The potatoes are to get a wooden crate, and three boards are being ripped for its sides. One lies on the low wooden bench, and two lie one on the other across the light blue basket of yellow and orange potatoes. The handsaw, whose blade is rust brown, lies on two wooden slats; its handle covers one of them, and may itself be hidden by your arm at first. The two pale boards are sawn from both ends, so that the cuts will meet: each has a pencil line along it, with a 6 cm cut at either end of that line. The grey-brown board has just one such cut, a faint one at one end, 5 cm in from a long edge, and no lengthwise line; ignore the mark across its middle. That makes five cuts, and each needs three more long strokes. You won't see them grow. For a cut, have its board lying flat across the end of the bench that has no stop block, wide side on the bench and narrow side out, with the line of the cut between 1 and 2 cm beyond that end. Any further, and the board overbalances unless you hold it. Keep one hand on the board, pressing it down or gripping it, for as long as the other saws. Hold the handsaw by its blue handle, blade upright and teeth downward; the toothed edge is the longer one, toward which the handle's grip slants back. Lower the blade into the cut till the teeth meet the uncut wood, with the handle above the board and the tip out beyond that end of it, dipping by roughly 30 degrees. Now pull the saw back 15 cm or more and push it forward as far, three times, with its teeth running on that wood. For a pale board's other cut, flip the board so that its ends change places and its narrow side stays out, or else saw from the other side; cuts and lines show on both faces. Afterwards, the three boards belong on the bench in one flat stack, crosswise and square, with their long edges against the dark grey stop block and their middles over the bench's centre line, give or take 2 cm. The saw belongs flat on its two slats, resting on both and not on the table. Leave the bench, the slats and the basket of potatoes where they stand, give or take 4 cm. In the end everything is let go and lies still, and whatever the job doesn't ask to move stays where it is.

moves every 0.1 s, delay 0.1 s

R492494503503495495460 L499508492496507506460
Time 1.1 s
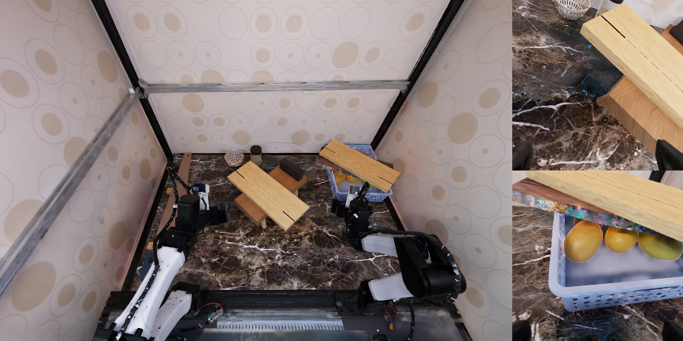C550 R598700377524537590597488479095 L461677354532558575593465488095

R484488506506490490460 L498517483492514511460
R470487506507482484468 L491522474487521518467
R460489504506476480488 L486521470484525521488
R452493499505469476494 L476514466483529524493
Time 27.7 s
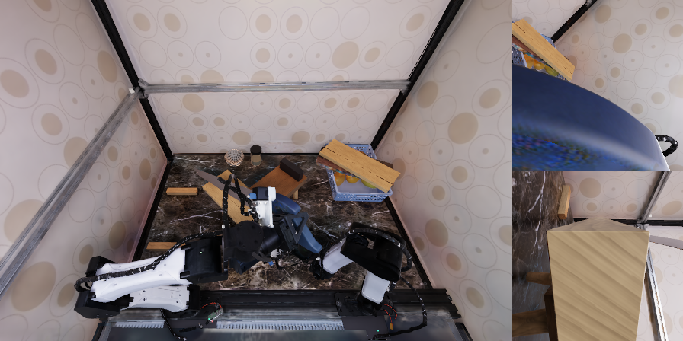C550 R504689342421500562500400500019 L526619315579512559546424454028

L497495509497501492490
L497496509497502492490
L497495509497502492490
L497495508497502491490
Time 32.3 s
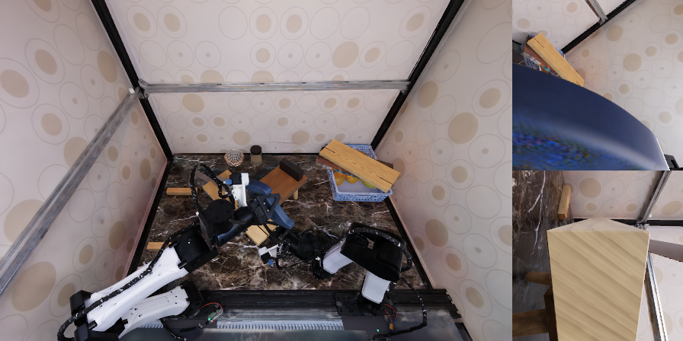C550 R504689342421500562500400500019 L513628332578508563542419459028

L530492469491497503490
L532489466492498502490
L533489464492498503490
L534489464493499503490
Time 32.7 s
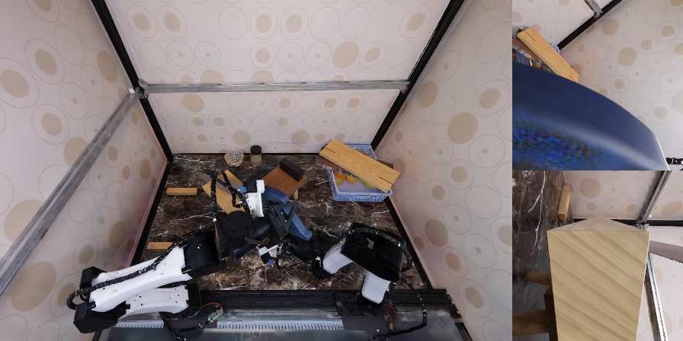C550 R504689342421500562500400500019 L525621320577510563544420459028

L534488463494500503490
L533488464494501502490
L528490468494502501490
L525492471495503501490
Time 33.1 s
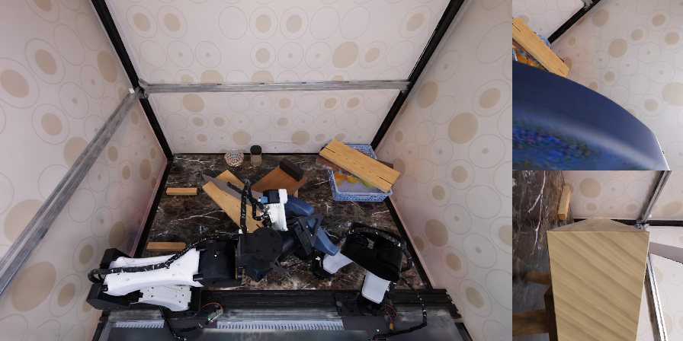C550 R504689342421500562500400500019 L536614309578511562544421459028

L517498480495504501490
L512502485495505500490
L504508493494506500490
L499511497494508499490
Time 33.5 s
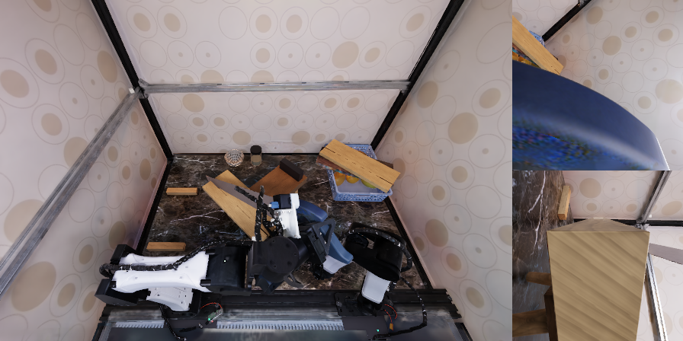C550 R504689342421500562500400500019 L539612305578511562544420458028

L490517507494509499490
L481523514494510498490
L475525520493510497490
L475524520493511496490
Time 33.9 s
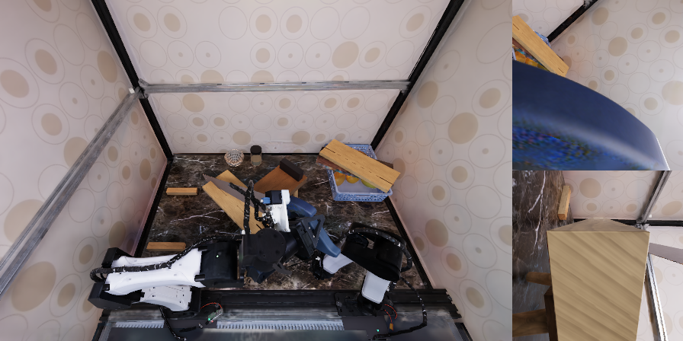C550 R504689342421500562500400500019 L531617313578511562544420459028

L476524519494512496490
L478527519494513496490
L479528518494512497490
L480527519494511497490
